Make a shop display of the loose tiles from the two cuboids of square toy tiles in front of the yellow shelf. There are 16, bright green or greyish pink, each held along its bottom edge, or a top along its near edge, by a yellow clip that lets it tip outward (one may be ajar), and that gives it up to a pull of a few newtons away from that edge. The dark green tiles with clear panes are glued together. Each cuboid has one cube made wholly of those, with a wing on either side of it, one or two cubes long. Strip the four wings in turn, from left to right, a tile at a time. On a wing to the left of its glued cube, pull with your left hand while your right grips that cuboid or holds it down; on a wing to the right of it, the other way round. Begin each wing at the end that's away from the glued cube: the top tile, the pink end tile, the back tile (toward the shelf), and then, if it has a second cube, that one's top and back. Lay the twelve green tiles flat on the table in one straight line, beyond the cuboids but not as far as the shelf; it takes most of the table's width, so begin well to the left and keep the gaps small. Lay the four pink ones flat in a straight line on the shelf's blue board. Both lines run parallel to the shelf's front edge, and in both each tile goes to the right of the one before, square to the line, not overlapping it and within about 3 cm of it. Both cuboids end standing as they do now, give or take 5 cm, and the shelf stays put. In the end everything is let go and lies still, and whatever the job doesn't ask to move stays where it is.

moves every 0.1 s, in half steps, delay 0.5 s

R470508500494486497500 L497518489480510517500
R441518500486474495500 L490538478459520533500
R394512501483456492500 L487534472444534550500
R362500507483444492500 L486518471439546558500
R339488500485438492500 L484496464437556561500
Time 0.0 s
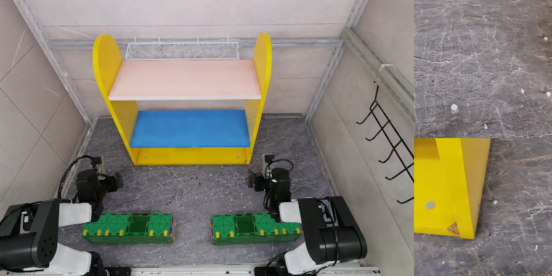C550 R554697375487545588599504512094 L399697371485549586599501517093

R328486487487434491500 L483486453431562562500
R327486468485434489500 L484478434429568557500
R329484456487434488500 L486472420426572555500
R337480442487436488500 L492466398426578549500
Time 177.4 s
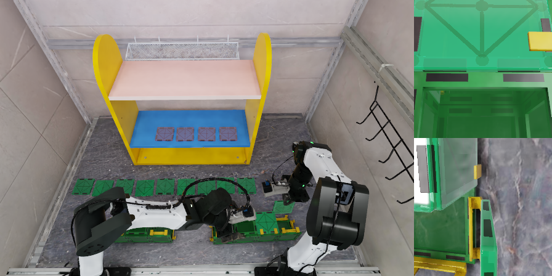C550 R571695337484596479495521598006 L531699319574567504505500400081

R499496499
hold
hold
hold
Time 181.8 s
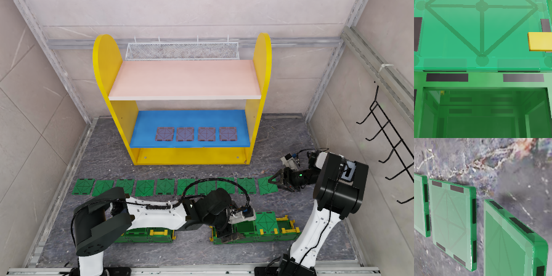C550 R566707365425564517564577500047 L531699319574567504505500400081

hold
hold
hold
R517486491496498499500
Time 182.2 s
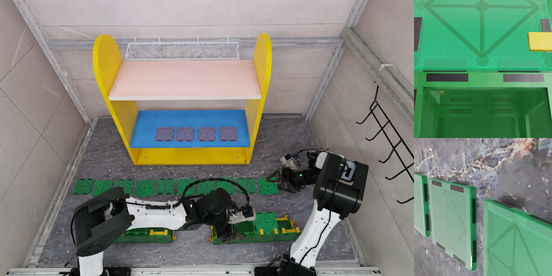C550 R566707365425564517564577500076 L531699319574567504505500400081

R535474483493496499500
R544460481492496500500
R550456481489498501500
R527454470467506495500
R504450463446514489500
R464454438418524474500
R434450418402530462500
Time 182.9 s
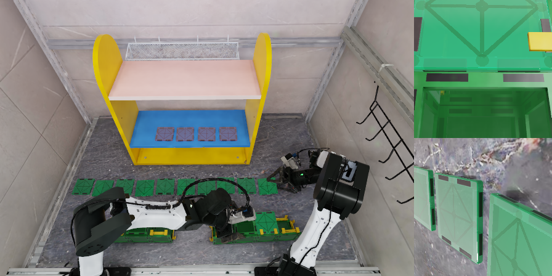C550 R567704364424563516564577500076 L531699319574567504505500400081

R427442405400542447500
R438446395402556436500
R463454391411572425500
R481458393421582418500
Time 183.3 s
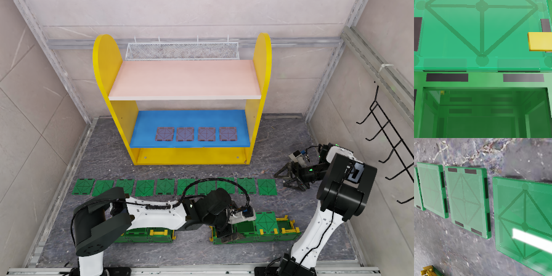C550 R571698362425565511564576487076 L531699319574567504505500400081

R496462394438592414500
R508464399452598410500
R519468407469604412500
R526470418484608416500
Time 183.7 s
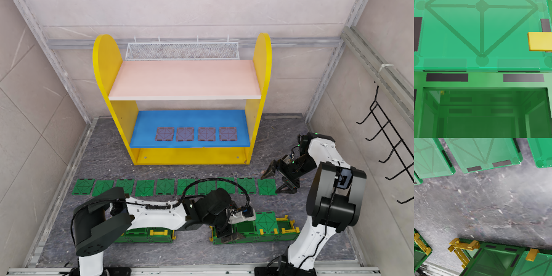C550 R556688351441580489573548451076 L531699319574567504505500400081

R521480435499604432500
R513486450513598447500
R510512471514570461500
R505534488513544471500
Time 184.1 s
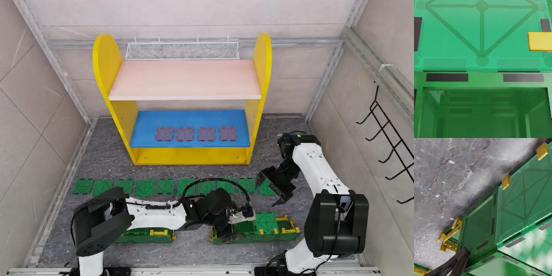C550 R550681337464591481563509423076 L531699319574567504505500400081

R519548503506528476500
R527548509502520477500
R529528516506514481500
R526514519508510483500
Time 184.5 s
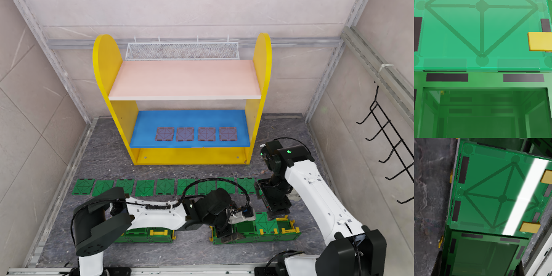C550 R547676323488599489523492403076 L531699319574567504505500400081

R522506520508508485500
R522504517508506485500
R522504514506506487500
R522504514506506487500
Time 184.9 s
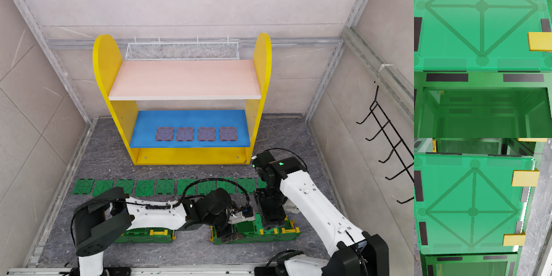C550 R547683319493599487510488401076 L531699319574567504505500400081

R519504512505504488500
R515502508504504490500
R510502504501502493500
R506500503
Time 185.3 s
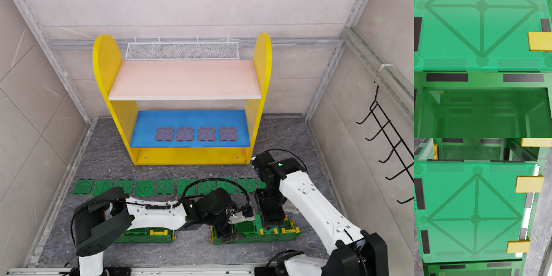C550 R547684319494599488509489401076 L531699319574567504505500400081

hold
hold
hold
hold
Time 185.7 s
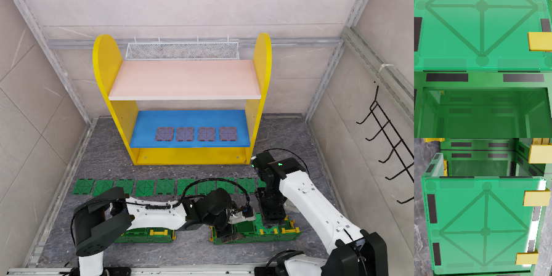C550 R549684321499600491507491401076 L531699319574567504505500400081

R503514503503500503518
R508530510507500504518
R506544508507500504509
R502542510507498504500
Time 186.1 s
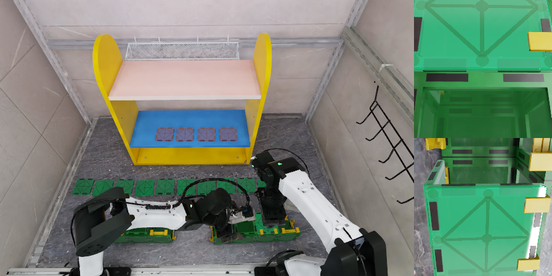C550 R550684321500600491506491401076 L531699319574567504505500400081

R498536511507496504500
R499534510507496504500
R499532501503496503500
R500530494500496500500
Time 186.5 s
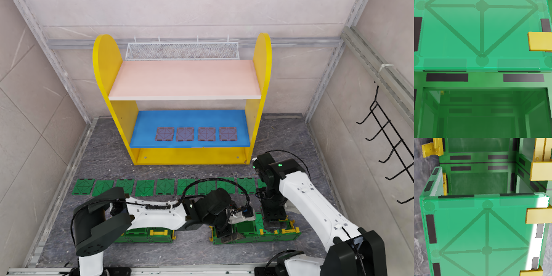C550 R551686321500600490505490401093 L531699319574567504505500400081

R499518499
R497510500
R497504503
R499504501
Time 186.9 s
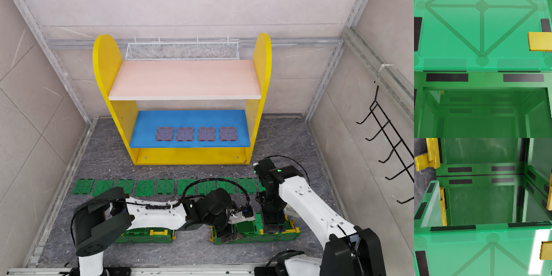C550 R552694321500600491504491401093 L531699319574567504505500400081

hold
R499504499
hold
hold
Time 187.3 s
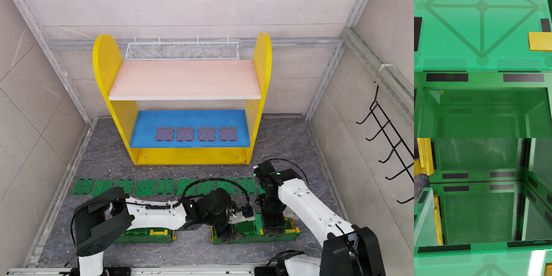C550 R552696320500600491504491401093 L531699319574567504505500400081

R500500500500498500466
R500500500500500500466
R500500500500500500483
R500500500500500500490
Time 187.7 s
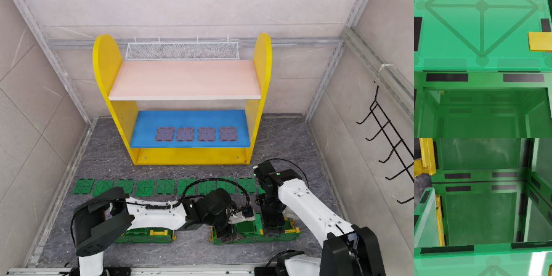C550 R552697321500600491504491400093 L531699319574567504505500400081

R500500500500500500490
R500500500500500500490
R499500499
R500500497
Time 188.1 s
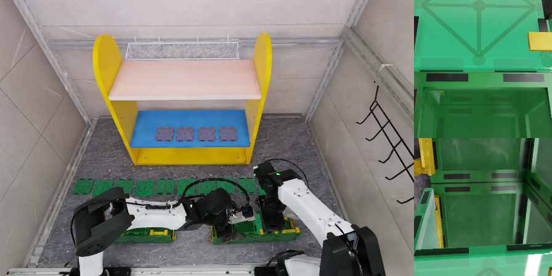C550 R552697320500600491505491401070 L531699319574567504505500400081

L494512497497498506490
L487524496496498510490
R498498514507500501490 L478542480491502516490
R494498530514500502490 L467558465487508523490
R491496546519500503490 L456576460484508529490
R490494559524500503490 L444592452481508536490
R489492571526500504490 L445590453481508536490
R490492580527500506490 L445590453481508536490
R489490584523500505490 L445590453482508535490
R490490583521500503490 L445590453482508535490
R493488561509500502490 L460566464486506525490
R498488536497500500490 L476544476491504516490
R500486518492500500490 L490518491496502507490
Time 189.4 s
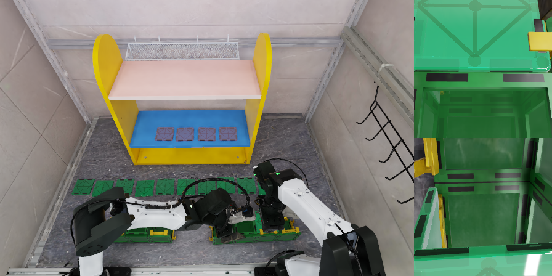C550 R552697321500600491506491401070 L531699319574567504505500400081

R500482506487500499490 L503494506501498499490
R501482501490500502490 L503494506
R500484500493500502490
R500488500
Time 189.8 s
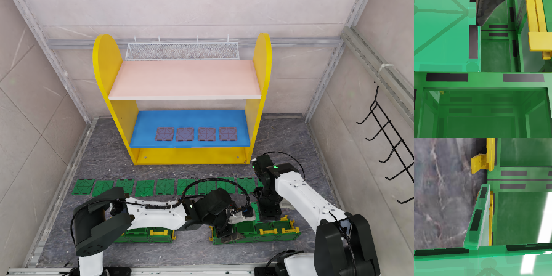C550 R551697330500600497506497400070 L531699319574567504505500400081

R499488501 L500498503
R497488503
R497488506 L500498503
R496490504
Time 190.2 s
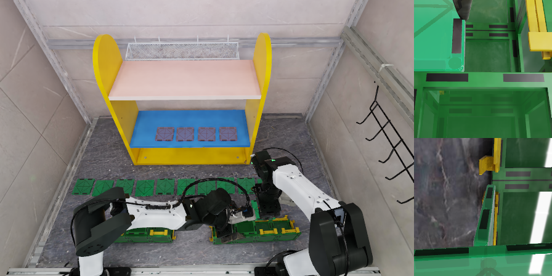C550 R551697331501600492506492401070 L531699319574567504505500400081

R496496502
R496498499
hold
hold
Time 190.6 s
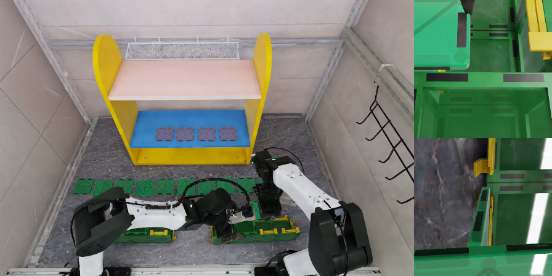C550 R552696331501600491506490401070 L531699319574567504505500400081

hold
hold
hold
R507480507501498496490
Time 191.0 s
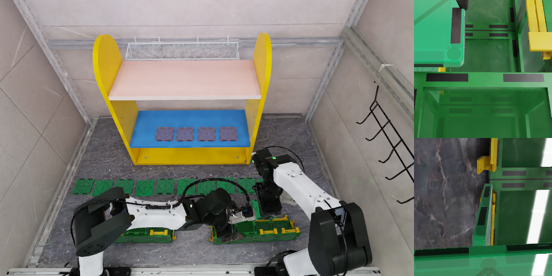C550 R551695331501600490506490401070 L531699319574567504505500400081

R513460512501494493490
R524444557517490494490
R535442596529486494490
R567478620525490493490
R589512629517494494490
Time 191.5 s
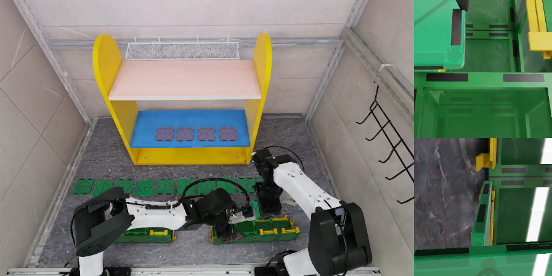C550 R551695332500600490506490401070 L531699319574567504505500400081

R609548621507498493490
R615562612503496494490
R618566593504498496490
R619568580504498496490
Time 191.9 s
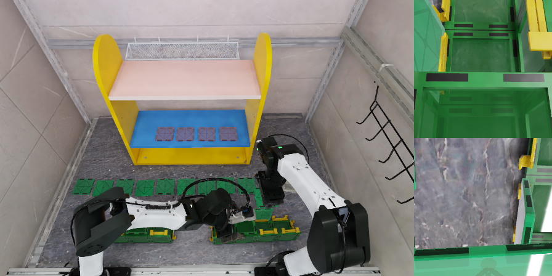C550 R554686341499600499508499400070 L531699319574567504505500400081

R604568564507502495490
R586568557508504494490
R543566536508502494490
R512564522505498494490
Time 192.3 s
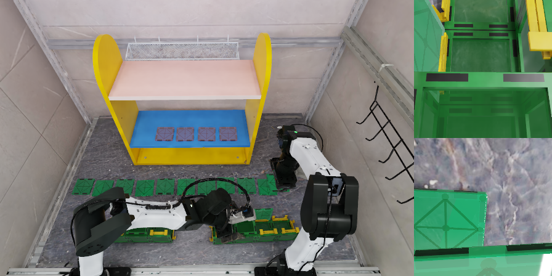C550 R571694358499600497504497400070 L531699319574567504505500400081

R492554506503496494490
R485552492497494497490
R487538494497496497490
R493524499
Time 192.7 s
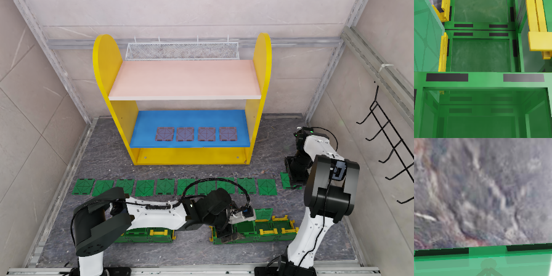C550 R587706366498600496499496400070 L531699319574567504505500400081

R496514502
R496512499
R494512497
R494512497
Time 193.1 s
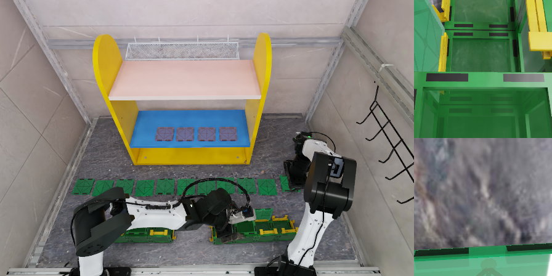C550 R587713366498600496499496400070 L531699319574567504505500400081

R497510497
R501506499
R504504498
R503502497
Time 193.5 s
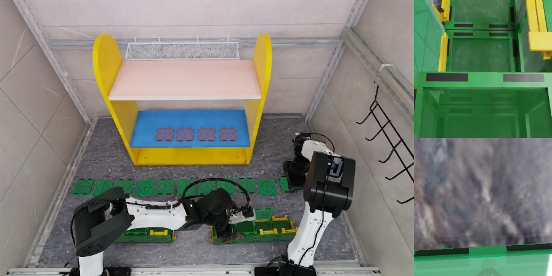C550 R587714367498600496499496400070 L531699319574567504505500400081

hold
hold
hold
hold
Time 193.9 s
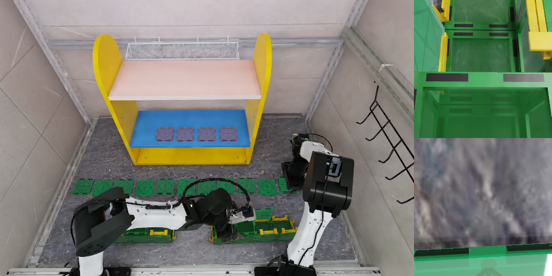C550 R586715366498600496500496400070 L531699319574567504505500400081

R500500500500500500524
R500500500500500500524
R500500500500500500516
hold
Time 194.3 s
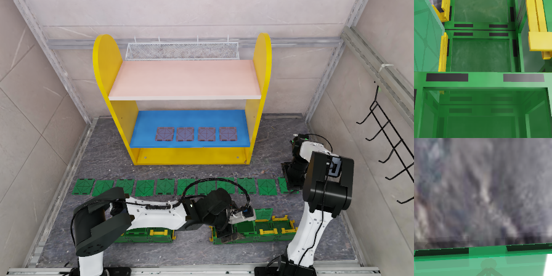C550 R586716366499600496500496400070 L531699319574567504505500400081

hold
hold
R498468493
R496436486496500502500
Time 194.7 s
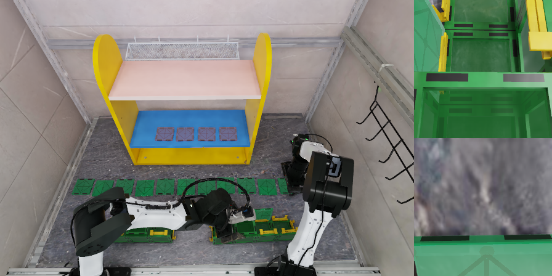C550 R587716366499600496500496400092 L531699319574567504505500400081

R492410488497504500500
R493386496503506500500
R458384475503508500500
R424394447496506502500
R392402413489502503500
R380410394485500502500
R386424378483500501500
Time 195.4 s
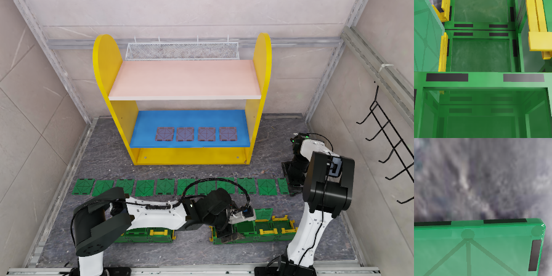C550 R586711364498600492500492400093 L531699319574567504505500400081

R394434372484500499500
R415468377480504501500
R428494386478506504500
R452522422485508505500
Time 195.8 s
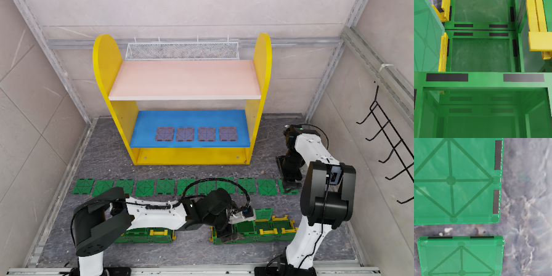C550 R574696359500600492502492400093 L531699319574567504505500400081

R468538452493506505500
R482542475500506506500
R488546486505504507500
R491538495502504507500
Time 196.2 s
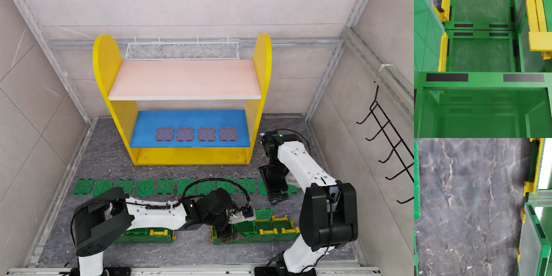C550 R557689342502599485507485401093 L531699319574567504505500400081

R492530500500504506500
R490514508500504506500
R492508503499504504500
R491502498497504506500
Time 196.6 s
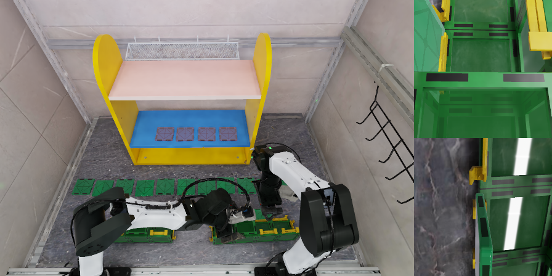C550 R553695333504597477507476403093 L531699319574567504505500400081

R493498496497504506500
R493498493497504506500
R493498493497502506500
R495498493
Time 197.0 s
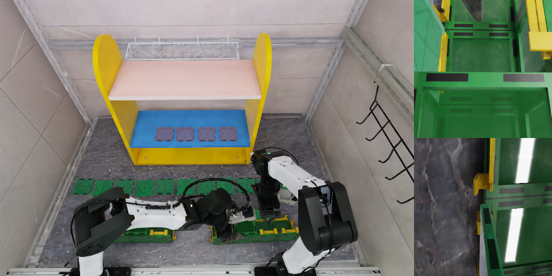C550 R553701332503597477506477403093 L531699319574567504505500400081

R497498494
R500498494
R501498496
R501498496
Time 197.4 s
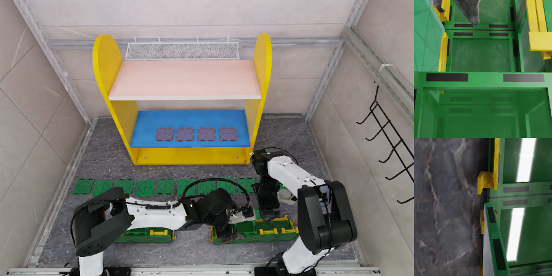C550 R552702333502597478506477403093 L531699319574567504505500400081

R501496499
hold
hold
hold
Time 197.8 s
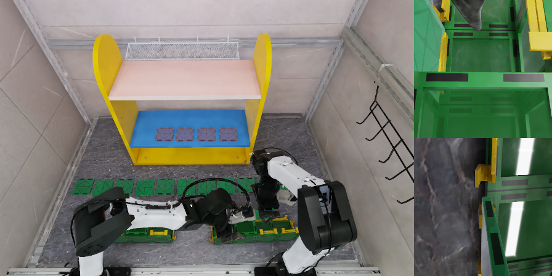C550 R552702332501597477506477403093 L531699319574567504505500400081

hold
hold
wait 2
R500498503501500499460
R500498503501500499460
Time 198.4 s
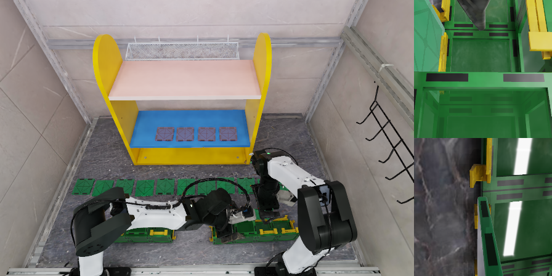C550 R552702332501597476506476403093 L531699319574567504505500400081

R500498503501500499460
R501498501501500499460
R500498503501500499460
R503500503501502499476
R503500503500502500494
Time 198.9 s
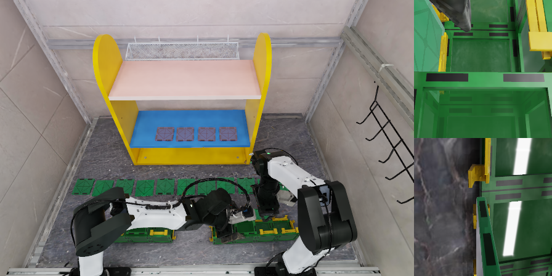C550 R552702331501597476506476403064 L531699319574567504505500400081

hold
hold
hold
L493514499499500504490
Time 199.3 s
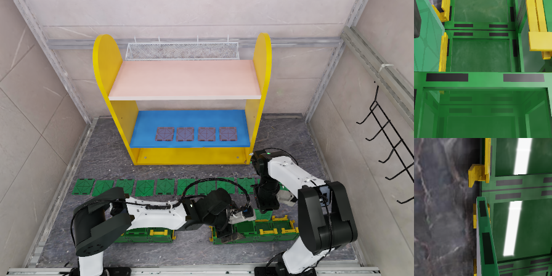C550 R552702332501597476506476403006 L531699319574567504505500400081

L486528495496500510490
R499494501500498500496 L467554489493498520490
R497488506503498500496 L451578483487498532490
R498480509 L444586479488498535490
R498476511504500501496 L437594478485498538490
R499472513 L439592478485498538490
R499470510 L439592478485498538490
R499470507 L451578480487498532490
R499472504500500500495 L460564485490498526490
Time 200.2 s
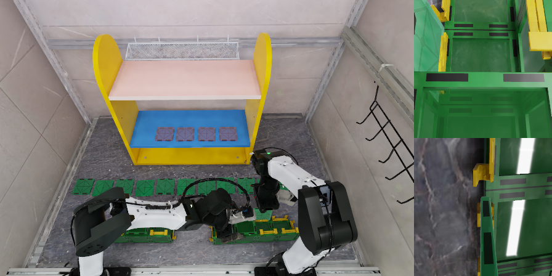C550 R552701332501597477505477403006 L531699319574567504505500400081

R500478503 L483530492495500512490
R501484501499500499495 L504494501500502497490
R501492499 L503498500
hold
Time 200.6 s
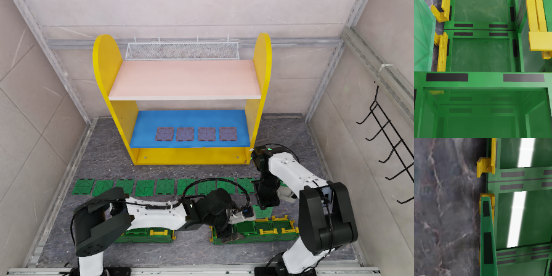C550 R551697333501597477506477403006 L531699319574567504505500400081

R499500504
R499502507
R499502507
R500502508
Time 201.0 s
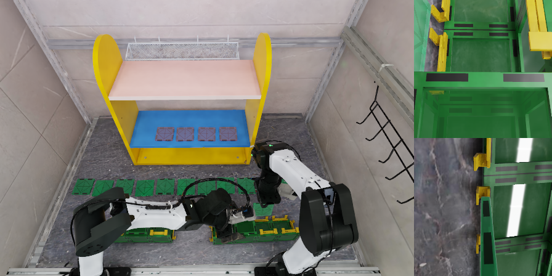C550 R551693333501597476506476403006 L531699319574567504505500400081

R499502507
R499502507
R499502507
R500502506
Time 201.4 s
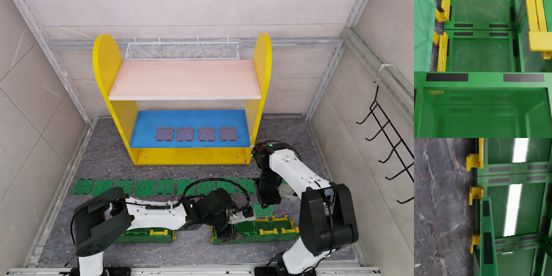C550 R552693333501597475506475403006 L531699319574567504505500400081

R500502506
hold
hold
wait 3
R511486518500490497495
